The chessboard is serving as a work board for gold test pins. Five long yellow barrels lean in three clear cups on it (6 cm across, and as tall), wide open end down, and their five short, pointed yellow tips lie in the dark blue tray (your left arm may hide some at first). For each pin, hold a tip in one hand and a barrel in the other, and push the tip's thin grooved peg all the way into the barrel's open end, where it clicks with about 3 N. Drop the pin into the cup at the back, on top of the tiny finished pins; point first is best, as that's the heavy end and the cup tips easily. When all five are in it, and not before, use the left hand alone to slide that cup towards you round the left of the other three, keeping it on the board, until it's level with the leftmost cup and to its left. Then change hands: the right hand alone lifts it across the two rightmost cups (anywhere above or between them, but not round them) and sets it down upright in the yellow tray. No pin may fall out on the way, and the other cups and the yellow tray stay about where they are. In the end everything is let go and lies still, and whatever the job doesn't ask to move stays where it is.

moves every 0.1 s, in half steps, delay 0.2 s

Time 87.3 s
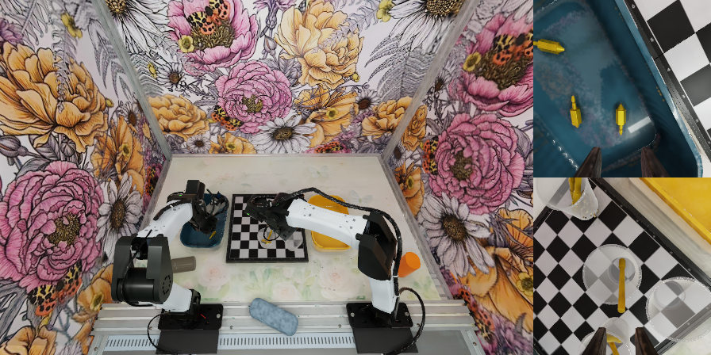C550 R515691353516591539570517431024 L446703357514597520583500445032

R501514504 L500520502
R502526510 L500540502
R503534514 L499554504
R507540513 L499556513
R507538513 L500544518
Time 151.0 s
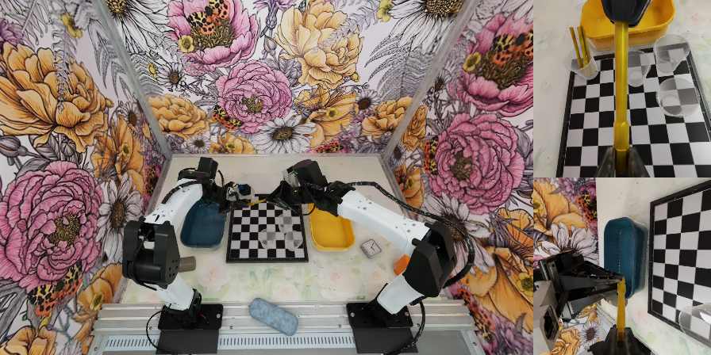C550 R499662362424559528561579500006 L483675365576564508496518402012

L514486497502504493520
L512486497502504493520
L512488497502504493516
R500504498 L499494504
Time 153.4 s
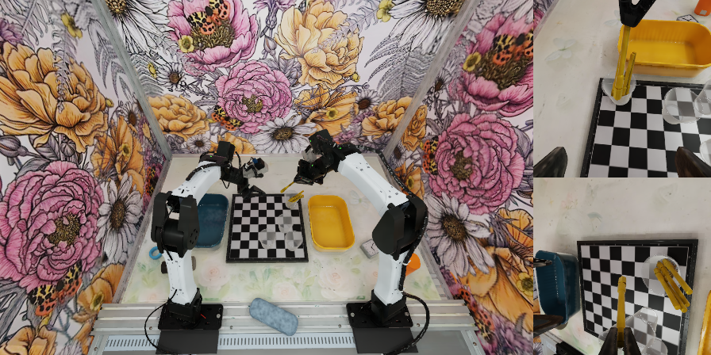C550 R527671389453585524588548502006 L497675387582556508509502400084

R534514504493500487494 L504526507495498503500
R529512501493500487494 L503524505
R527510500493500489494 L501518504
R523508501494500491494 L500508502
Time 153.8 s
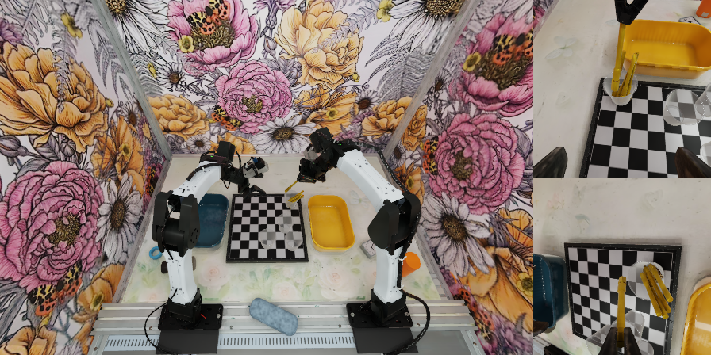C550 R531673392458588523590543502006 L498677388582556508510499400084

R525508500494500491494
R523506501494500491494
R518504498494500493494
R515502494493500496494
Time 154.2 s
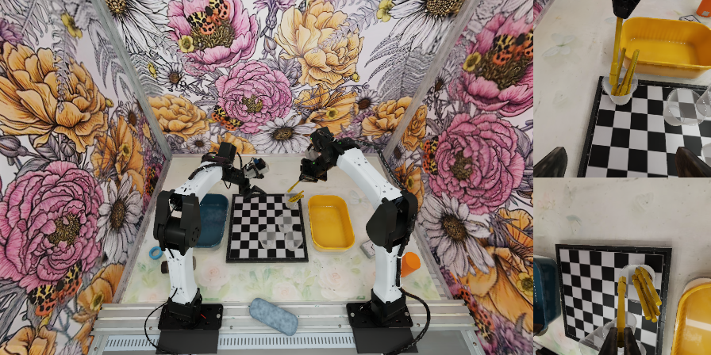C550 R533674393461589523592540503006 L498678388582557507510499400084

R512502491493502498494
R512502491493502498494
R510502489493502498494
R510502489493502498494
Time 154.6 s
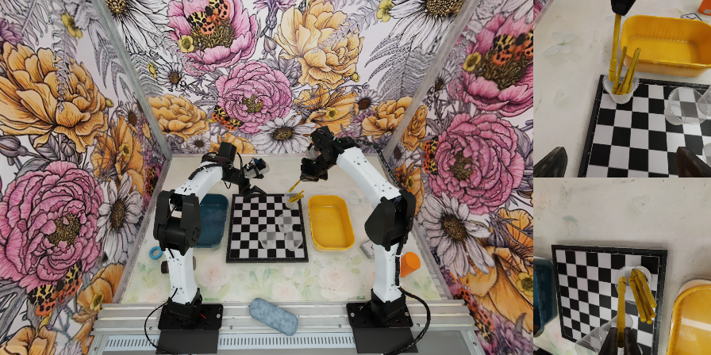C550 R533674394462590522592538503006 L498678389582557508510499401084

R508500492
R507500494
hold
hold
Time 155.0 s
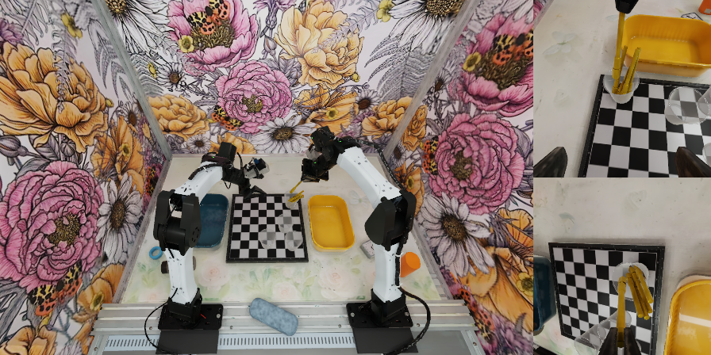C550 R534674393463591521593538501006 L498678389582557508510500401084

hold
hold
hold
R497516503
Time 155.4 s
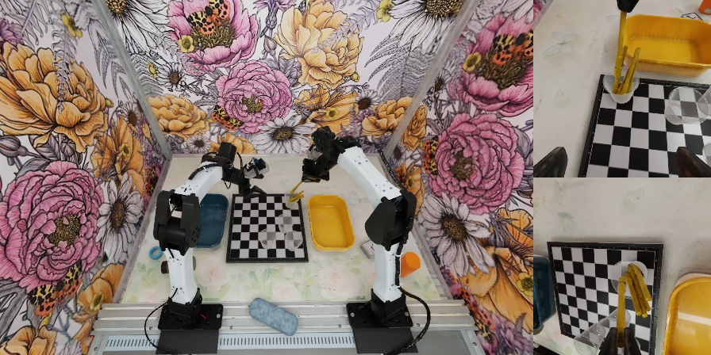C550 R535674392463591520593537501006 L498678389582557508510500401084

R495530503
R493546504
R493554504
R493534506
R494512510505502503494
R494500510507502504515
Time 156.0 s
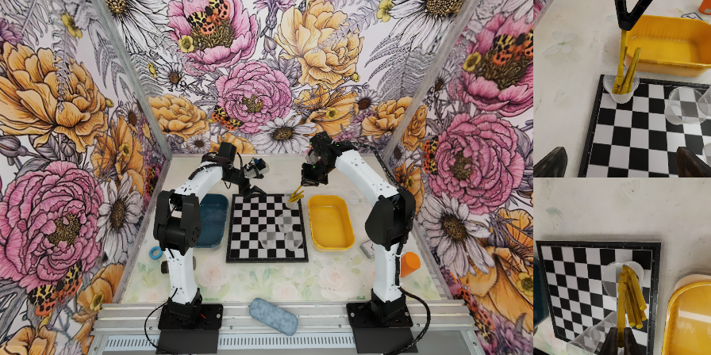C550 R535682392464592518593536500006 L498678389582557508510500401084

R495500505505502503515
R496500501502500501512
R497498497
hold
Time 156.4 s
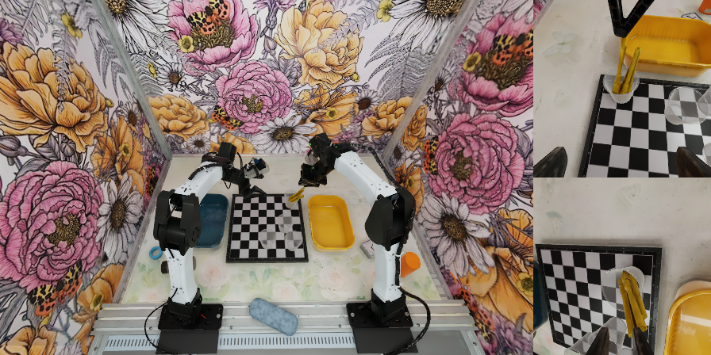C550 R534682394463591520593537501020 L498678389582557508510500401084

R499498496
R502472493
R505446488
R501444461513502495540 L517520502
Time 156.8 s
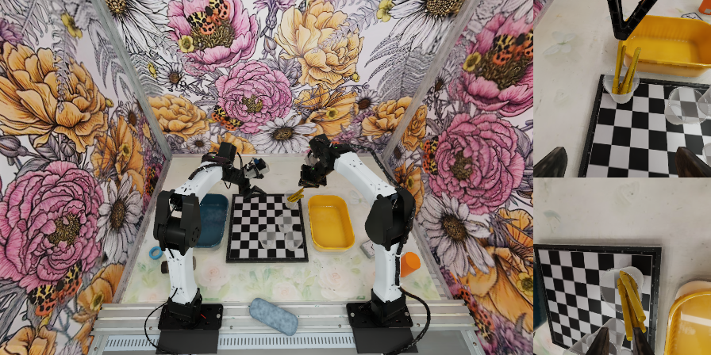C550 R534684393464591519593537500020 L498678389582557508510500401084

R493444436526504490540 L536540504
R491456438524502490540 L534542504
R482464451531502491524 L541556509
R485478473533506490514 L543568516
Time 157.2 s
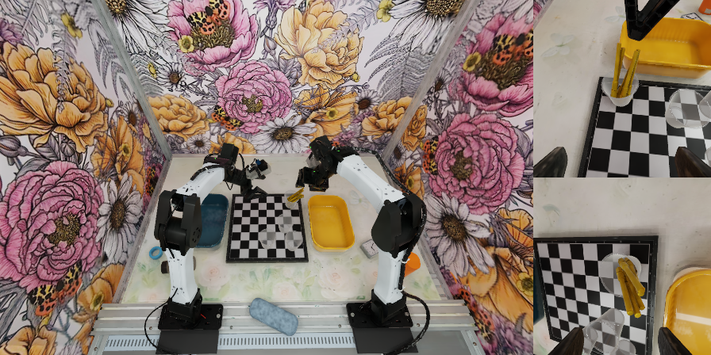C550 R534679383468592523594533502069 L502680388582557507508500400084

R491498461532510486500 L552582518
R490490478526508490500 L541566515
R487480479531508493500 L541564517
R489478480533510492500 L542562521
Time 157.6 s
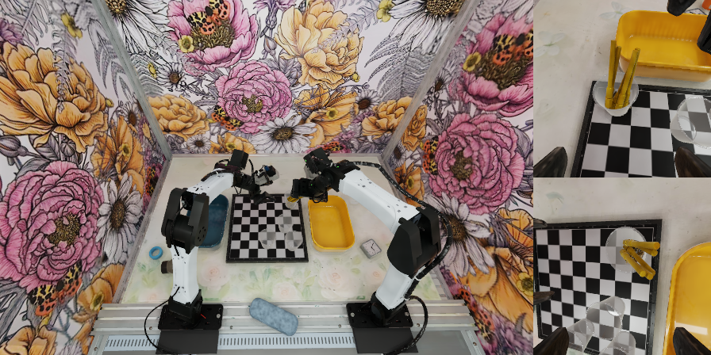C550 R531679374473590533596527506083 L509690388582557505508499400084

R493484463534512488500 L552574520
R490480476529508491500 L541566515
R489478472533510490500 L520544514
R491482463538512487500 L502518516
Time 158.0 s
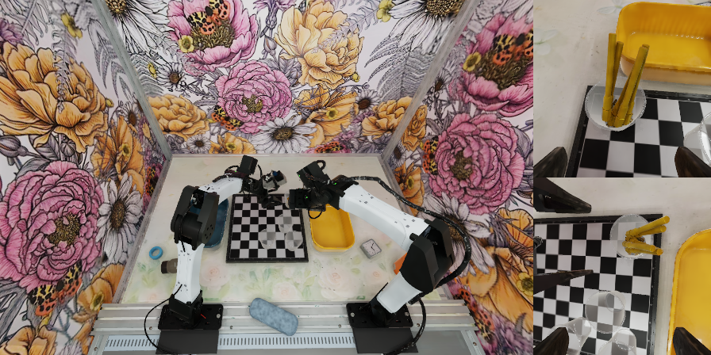C550 R528679367478587544598520509083 L517698389582557505508499400084

R495486462534512486500 L497508515
R490482457536512487500 L497510511
R494478468538516489500 L494512510
R500482467538518487500 L496512507
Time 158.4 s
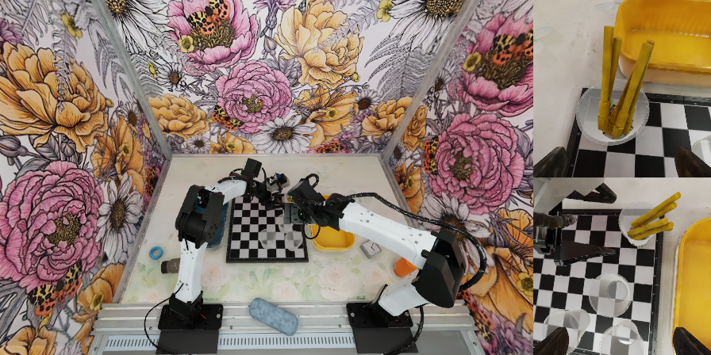C550 R525679358484582555599513510083 L518699389582557506508500400084

R502480481529514493500 L497512503
R506478492528516495500 L496512501
R509480494525514494500 L498510500
R505482488523512494500 L498504500
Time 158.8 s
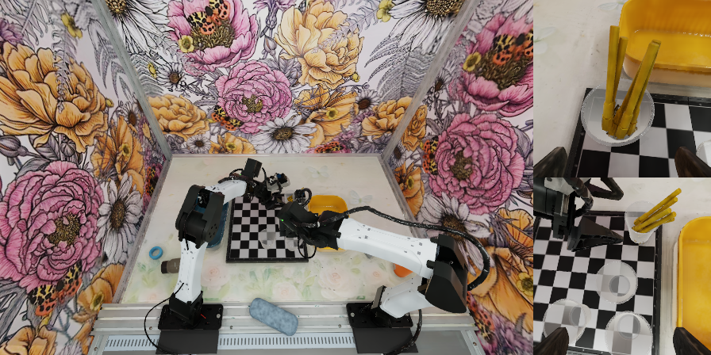C550 R524679351490576565599506509083 L518700390582557508509500400084

R503484485521510495500
R508486490519510495500
R508486492517510494500
R508486492517510494500
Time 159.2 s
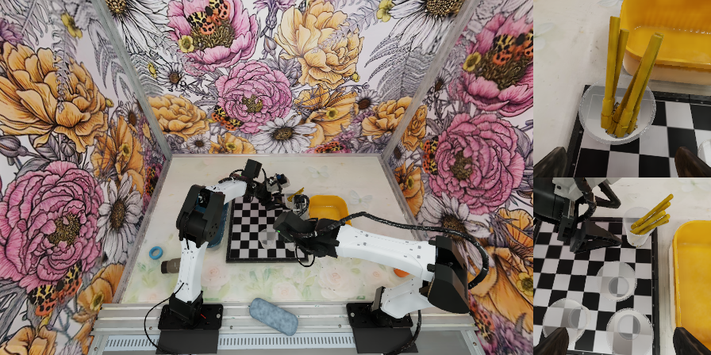C550 R522678348493571570600503507083 L518701390581558507509499400084

R508486492517508494500
R511490493515508492500
R514494499510508491500
R515494503508508492500
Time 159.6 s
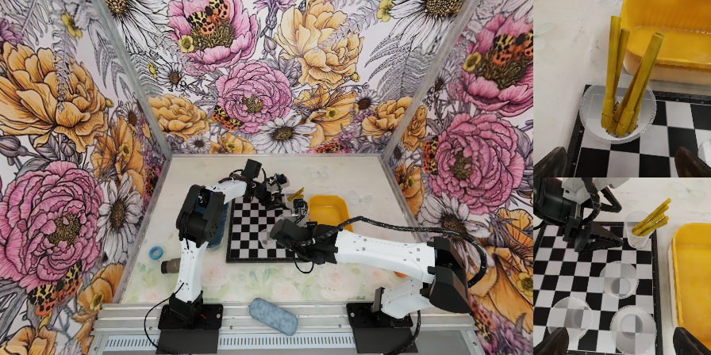C550 R521677346493567574600503506083 L518701390581558507509499400084

R515496504508506492500
R513496503506504492500
R511496503506504492500
R511496503506504492500
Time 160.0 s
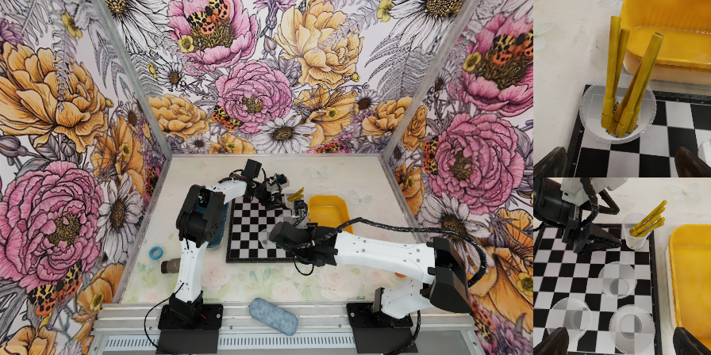C550 R522677346495566575600502505083 L518701390581558507509499400084

R509498502504504493500
R507500502503502495500
hold
hold
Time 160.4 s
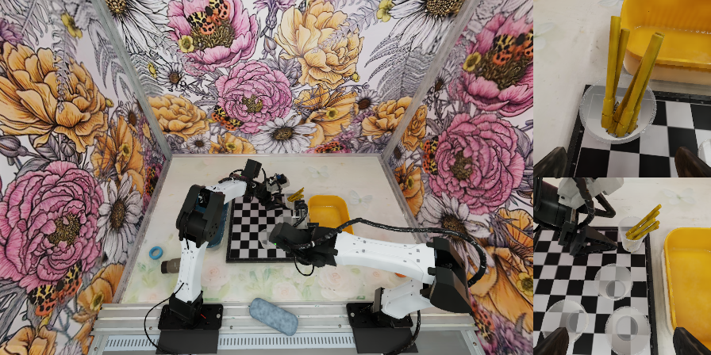C550 R523676346497565576600500504083 L518701390581558507509499400084

hold
hold
L515508501
L528518504
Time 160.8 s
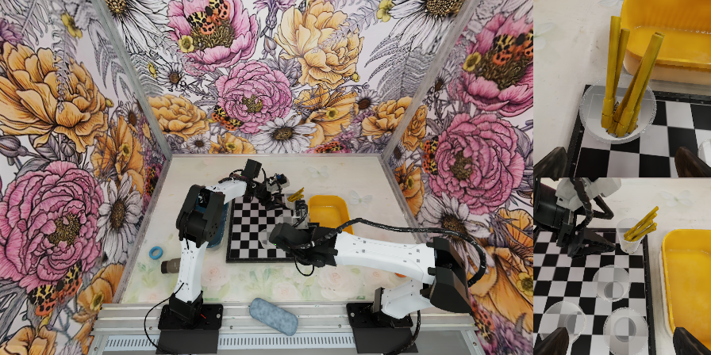C550 R523676346498564577600499503083 L518701390581558507510499400084

L539526507
L544530510502500500500
L546520512
L534506512507500496500
L528498516507500496500
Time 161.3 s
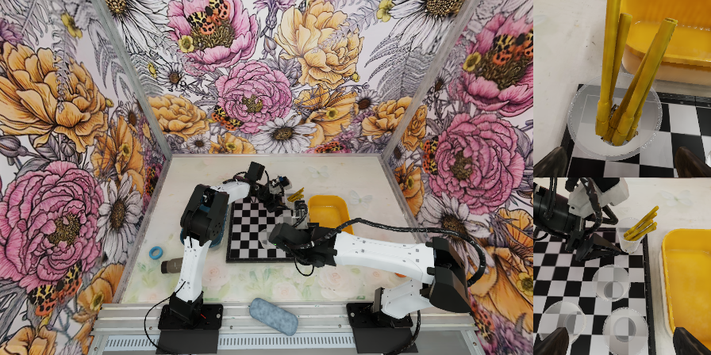C550 R523676346498564577600499503083 L522706389581559506509497400084

L525500517507500496500
L526504514506500499500
L529508511
L531506509
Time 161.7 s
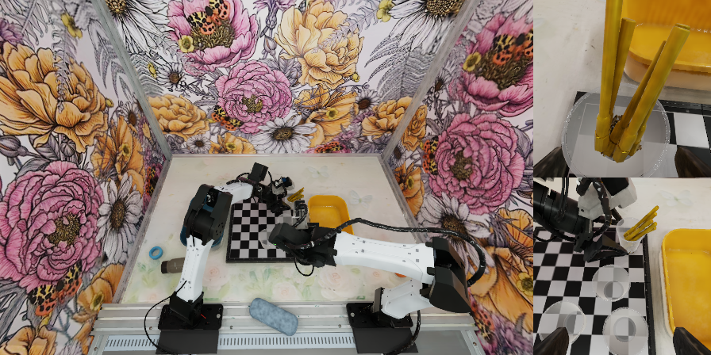C550 R523676346498564577600499503083 L524707391581558506509498400084

L529506511
L523502511506500499500
L517500512506498499500
L515498511506498499500
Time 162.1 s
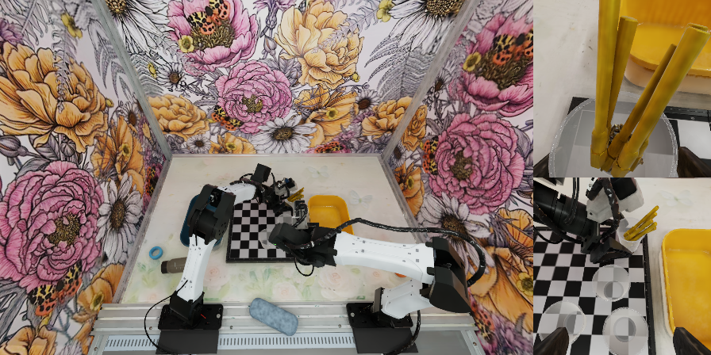C550 R523676346498564577600499503083 L527708391581558506509498400084

L514496509506500499500
L514496507
L514496507
L512498505
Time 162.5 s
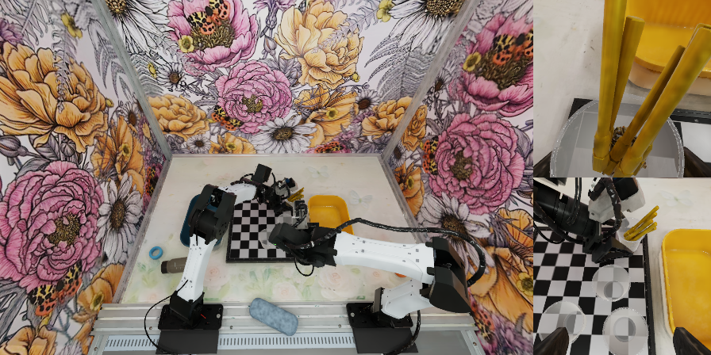C550 R523676346498564577600499503083 L527708391581558507510498400084

L507498504
L501500504
hold
hold
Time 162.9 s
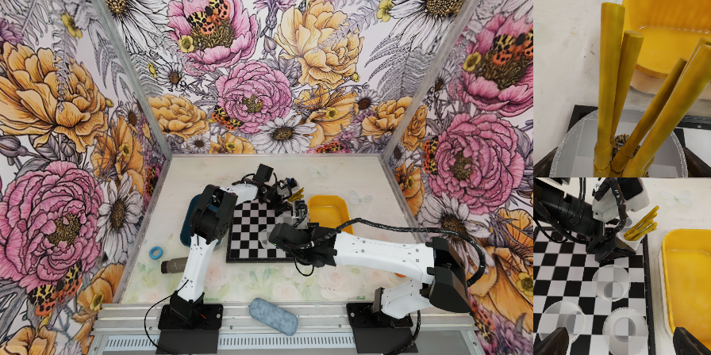C550 R523676346498564577600499503083 L528708392581558507509500400084

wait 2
L498500500500500498495
L498500500500500498495
L498500500500500500494
L500502498498500500494
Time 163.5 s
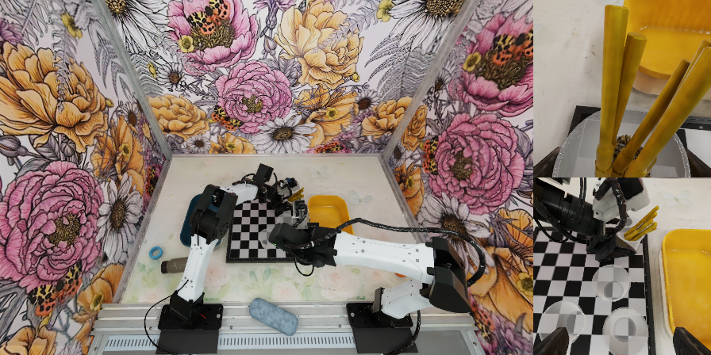C550 R523676346498564577600499503083 L529708392582557508509501400080

L500502498498500500494
L498502499498500500494
L498500499498500500494
L500500498498500500494
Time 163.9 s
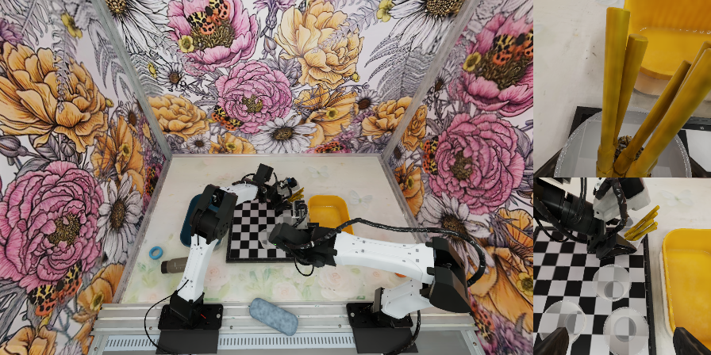C550 R523676346498564576600499504083 L529708392582557508509501400073

L500500498498500500494
L500500498498500500494
L500500498500500500494
L500500498500500500494
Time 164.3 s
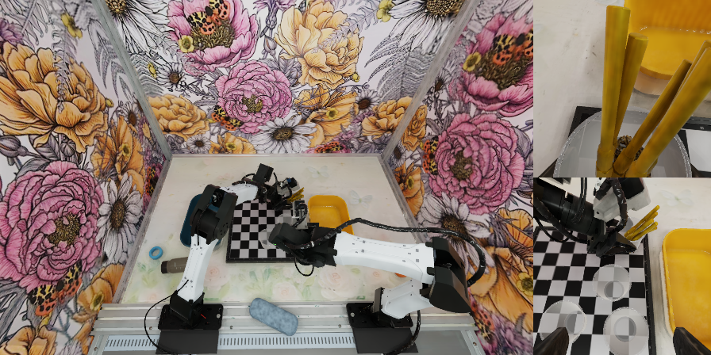C550 R523676346498564576600499504083 L529708392582557508509500400065

L500500500500500500494
L500500500500500500494
L500500500500500500495
L500500500500500500495
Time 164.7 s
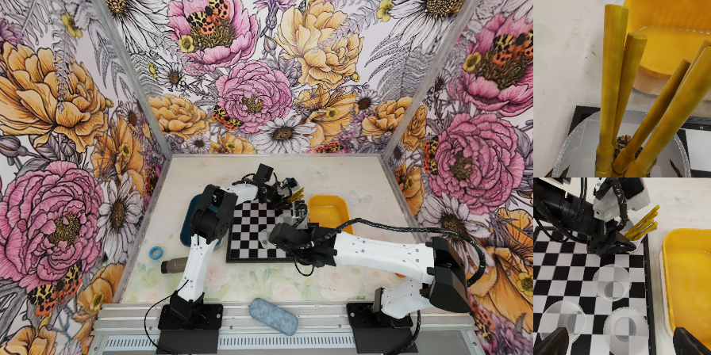C550 R523676346498564576600499504083 L529708392582557508509500400060

L478496511503484497507
L454492523505468495500
L432494516505458497500
L411494513502450501500
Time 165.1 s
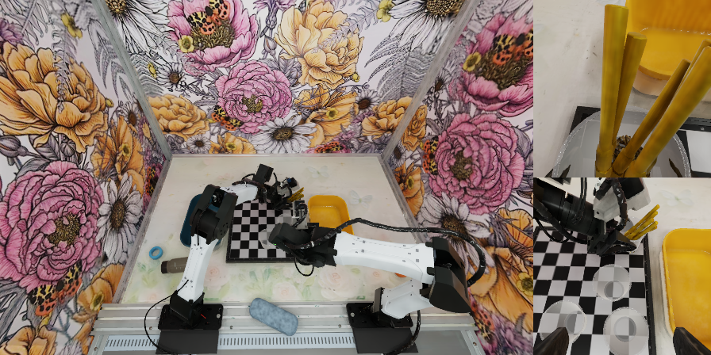C550 R523676346498564576600499504083 L528708392583555510512501401060

L406496510500446502500
L409494507502444501500
L416494502502444501500
L417492497503444503500
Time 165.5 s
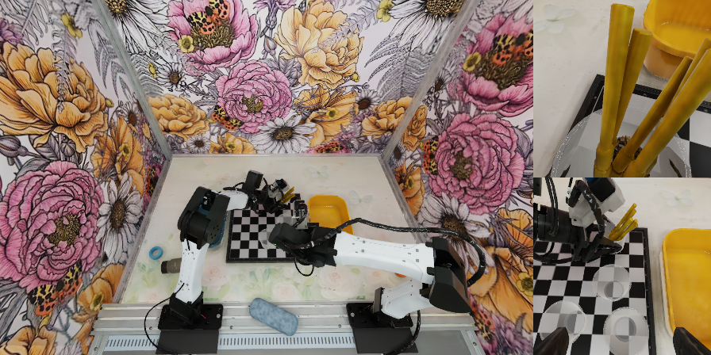C550 R523676346498564576600499504083 L516709391579555528533499406060

L418492493503444503500
L418492491502444501500
L421492488502444501500
L423490486502444501500
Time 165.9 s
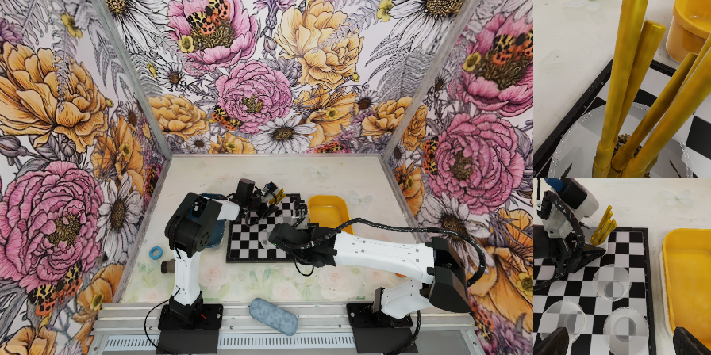C550 R523676346498564576600499504083 L506709387570556544554498416059

L423490479504442501500
L426490475504442501500
L430484474506444501507
L441470475512446497500
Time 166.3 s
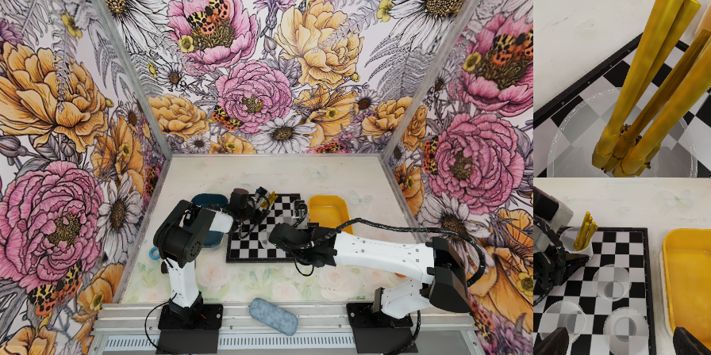C550 R523676346498564576600499504083 L495712382555560558574497433058

L444462472516446496500
L500500500500500500507
L500500500500500500500
L506498507
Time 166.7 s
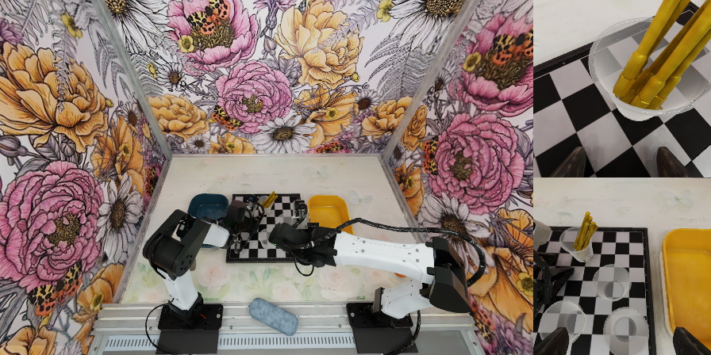C550 R523676346498564576600499504083 L489713375542562566585498448055

L496496493502500501507
L492496494
L493494496
L493494496504498501507
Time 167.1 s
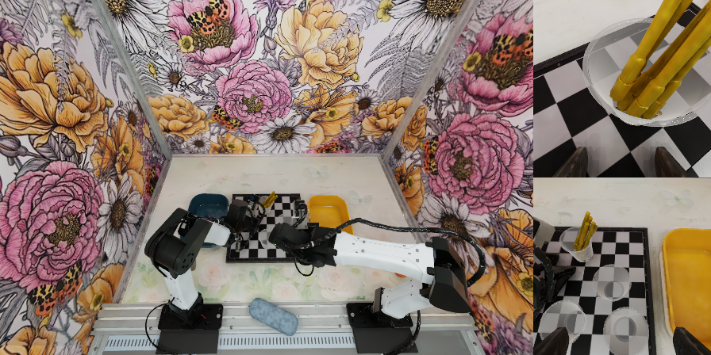C550 R523676346498564576600499504083 L490714377544563564584496446052

L495494495
L495492497
L494492499504498501507
L496492501
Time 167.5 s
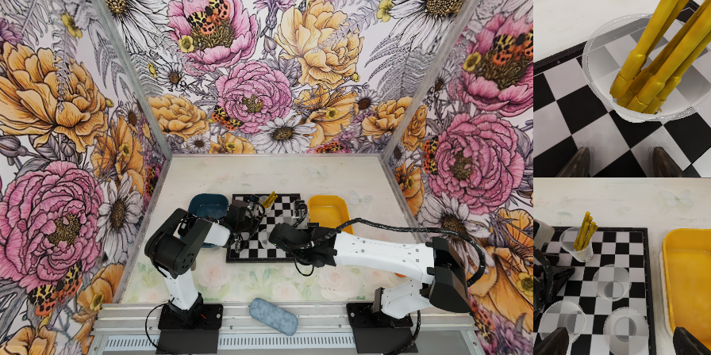C550 R523676346498564576600499504083 L489714376544563564584496446050

L497492503
L499492504504500499507
L501492504
L501492506
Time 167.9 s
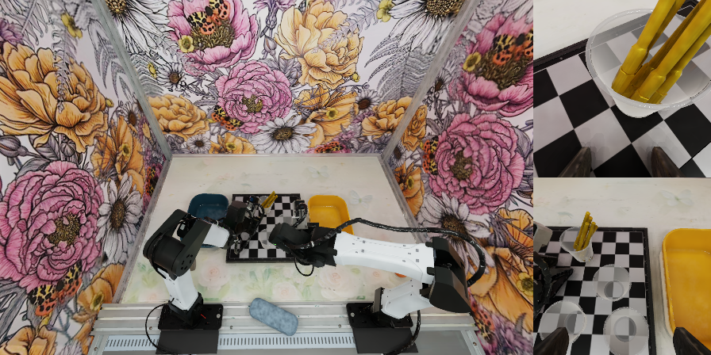C550 R523676346498564576600499504083 L489714375543563565584497446047

L503494503502500500507
L502496501
L502496501
L500498502500500500507
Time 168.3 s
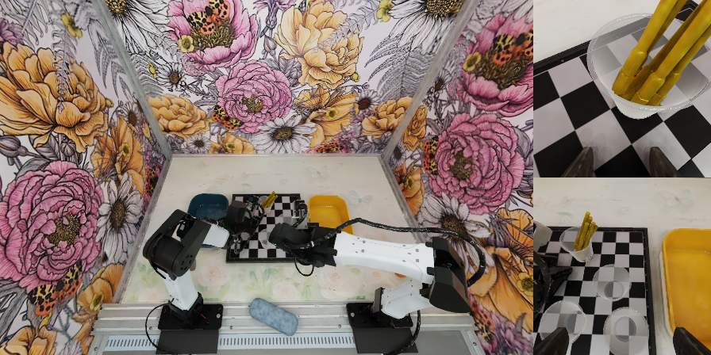C550 R523676346498564576600499504083 L489713376544562565584497446043

hold
hold
L500500502500500500507
hold
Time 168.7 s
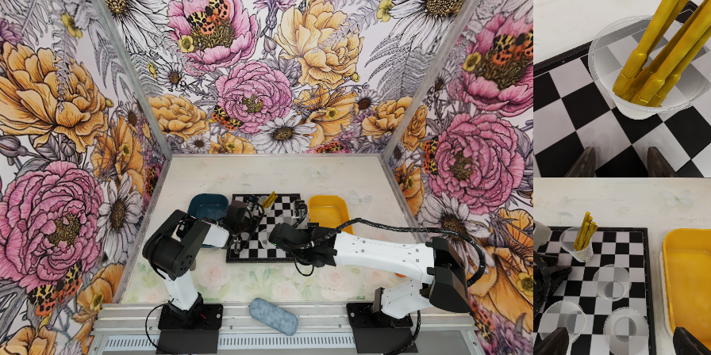C550 R523676346498564576600499504083 L489713376544562565584497446041

hold
L500500502500500500507
hold
hold
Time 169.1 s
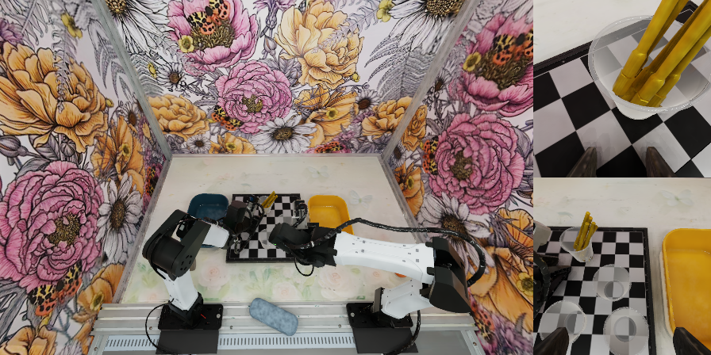C550 R523676346498564576600499504083 L489713376544562565584497446038

L502498501500500500507
hold
hold
L500498502500500500507
